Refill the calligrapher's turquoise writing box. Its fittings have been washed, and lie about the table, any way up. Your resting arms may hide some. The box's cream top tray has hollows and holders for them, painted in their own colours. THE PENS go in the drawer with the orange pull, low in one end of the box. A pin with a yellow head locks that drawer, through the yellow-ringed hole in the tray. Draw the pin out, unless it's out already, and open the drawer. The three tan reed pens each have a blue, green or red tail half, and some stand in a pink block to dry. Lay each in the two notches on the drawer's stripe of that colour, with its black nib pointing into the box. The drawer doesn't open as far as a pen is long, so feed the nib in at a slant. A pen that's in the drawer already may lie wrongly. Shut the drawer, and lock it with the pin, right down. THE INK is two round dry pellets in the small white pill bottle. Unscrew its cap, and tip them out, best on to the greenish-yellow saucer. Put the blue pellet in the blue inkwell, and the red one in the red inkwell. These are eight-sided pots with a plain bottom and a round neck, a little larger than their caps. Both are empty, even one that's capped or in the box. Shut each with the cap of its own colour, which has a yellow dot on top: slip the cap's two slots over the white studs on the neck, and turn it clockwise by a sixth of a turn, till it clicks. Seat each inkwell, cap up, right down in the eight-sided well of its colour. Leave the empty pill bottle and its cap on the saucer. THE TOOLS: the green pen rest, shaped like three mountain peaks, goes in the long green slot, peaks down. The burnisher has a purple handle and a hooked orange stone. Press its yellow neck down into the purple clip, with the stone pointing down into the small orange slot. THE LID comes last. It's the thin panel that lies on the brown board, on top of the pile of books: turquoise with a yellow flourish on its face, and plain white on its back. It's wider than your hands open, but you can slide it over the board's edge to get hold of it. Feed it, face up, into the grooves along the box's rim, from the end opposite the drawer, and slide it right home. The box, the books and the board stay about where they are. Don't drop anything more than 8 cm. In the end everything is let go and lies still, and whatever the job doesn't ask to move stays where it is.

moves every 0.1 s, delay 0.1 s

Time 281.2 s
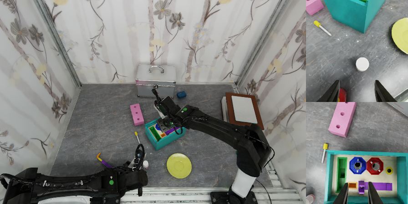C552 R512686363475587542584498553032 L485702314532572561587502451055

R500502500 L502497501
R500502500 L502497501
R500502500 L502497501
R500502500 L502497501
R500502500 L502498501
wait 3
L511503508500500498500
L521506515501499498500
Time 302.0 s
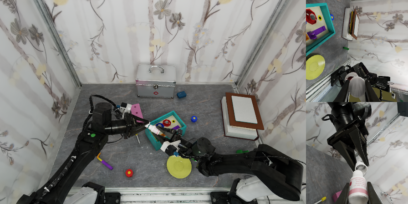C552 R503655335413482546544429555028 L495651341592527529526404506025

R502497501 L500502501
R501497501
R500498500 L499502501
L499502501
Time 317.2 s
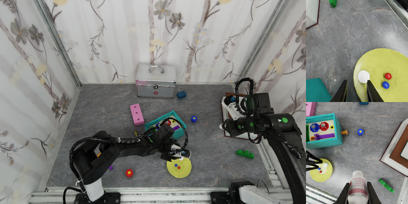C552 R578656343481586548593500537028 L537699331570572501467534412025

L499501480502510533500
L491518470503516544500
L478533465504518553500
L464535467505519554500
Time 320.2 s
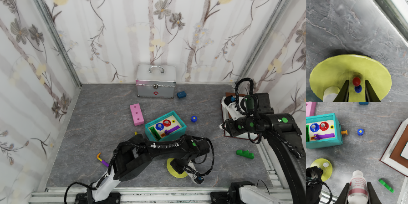C552 R578656343481586548593500537028 L535715317499600500424499435025

L498506501
L497506501
L497504500
L499502501
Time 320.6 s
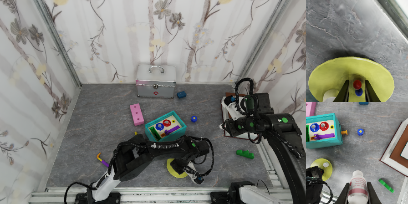C552 R578656343481586548593500537028 L534717317499600500424499435025

hold
L500500501500499499475
L499500501500499500475
L499500500500499500489
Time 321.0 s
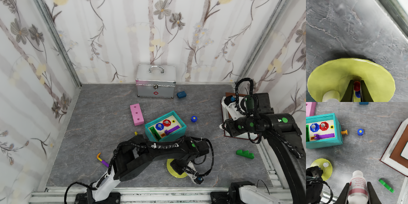C552 R578656343481586548593500537028 L535717317499600500424499435012

L499500500500499500489
L499500500500499500489
hold
hold
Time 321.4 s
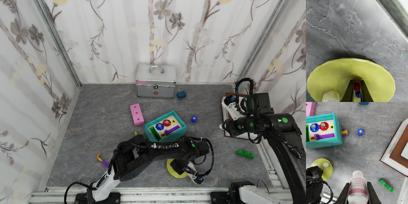C552 R578656343481586548593500537028 L535717317499600500424499435012

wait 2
L500495500
L500490500
L500478502500499499490
L500465504501497499490
L502453516502487495490
L506443528503478490490
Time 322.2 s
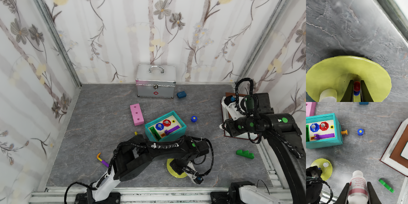C552 R578656343481586548593500537028 L534715317497600499426497432012

L505439546504465484490
L503438558505456480490
L500438564504449478490
L500438566504447475490
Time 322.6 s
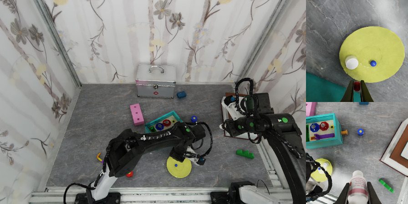C552 R578656343481586548593500537028 L532702333509599504459508409012

L498436567504445473490
L496434567505445471490
L492441568505445469490
L489450569506446467490
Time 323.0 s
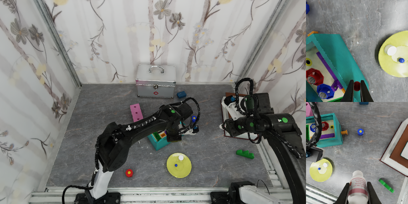C552 R578656343481586548593500537028 L527690353523596516516513402012

L486471565505450467490
L484491560505455469490
L492504546505466475490
L501507536507476479490
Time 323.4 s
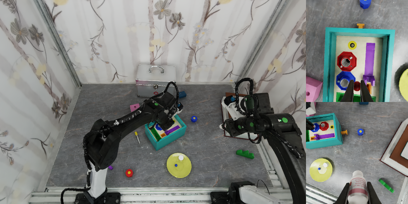C552 R578656343481586548593500537028 L516694369531590529562504422012

L509496527510486483490
L513490521510493486490
L513481518510497489490
L511480515508499492490
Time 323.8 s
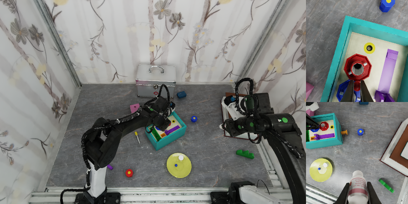C552 R578656343481586548593500537028 L516699372535587535571499430012

L510478513508499494490
L508479511507499495490
L507480510507500496490
L506480510507500496490
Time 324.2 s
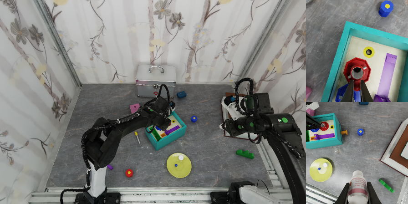C552 R578656343481586548593500537028 L517699373537585537572499430012

L506481509506500496490
L504483508505500497490
L503485506504500498490
L503487505503500498490
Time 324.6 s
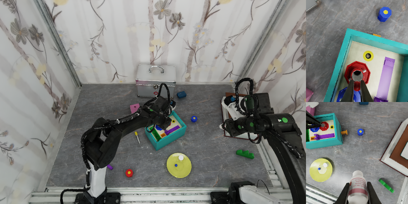C552 R578656343481586548593500537028 L518696374539583539571499430012

L502491503
L501496501
hold
L499502500
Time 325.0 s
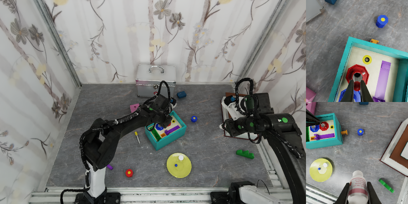C552 R578656343481586548593500537028 L519694375541582541571499430012

L499502500
L499502500
L499502500
L499502500
L499502500
L499502500
L499502500
L499502500
L500505500
L502508501500500500490
L503510501
L503510501
L503512501501500500490
L503515501
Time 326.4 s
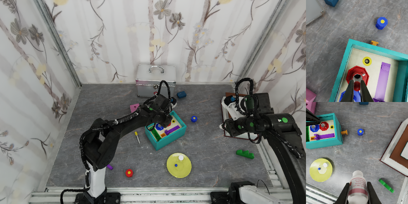C552 R578656343481586548593500537028 L520693376542581542571500430012

L503516500
L501518498
L500519497
L499520497498499502490
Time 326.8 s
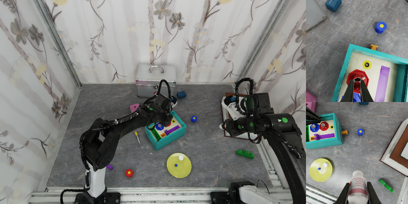C552 R578656343481586548593500537028 L521692377543579544571500430012

L499520496498499503490
L498519496497499503490
L498513498498499502490
L500505499
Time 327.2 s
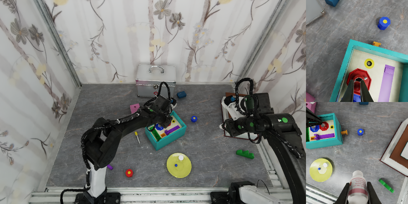C552 R578656343481586548593500537028 L520697376540581543572501431012

hold
hold
hold
hold
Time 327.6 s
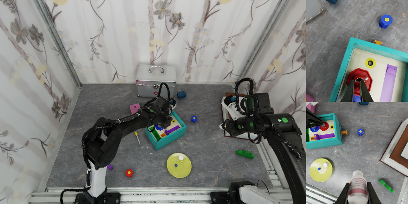C552 R578656343481586548593500537028 L520697377540581543573500431012

hold
L502499497
L503499495
L503499496
L502499497
L500498499
L500498500
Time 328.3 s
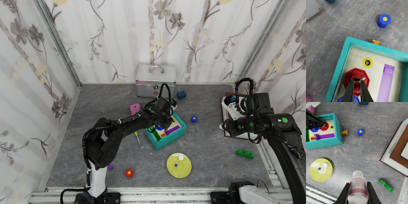C552 R578656343481586548593500537028 L520698376540581543573500431012

L500498499
L500498499
hold
L500497500
L501497500
L501497500
L500497500
L500497500
L500497500
L500497500500500499520
L500497500500500499520
L500497500500500500516
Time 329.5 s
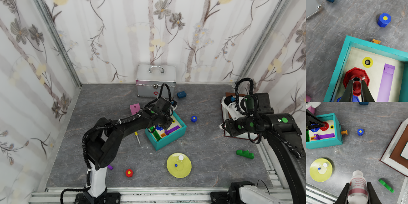C552 R578656343481586548593500537028 L520698375540581542572500431030

L500497500
L500498500
L500498500
L498493498
L496490496
L492479491
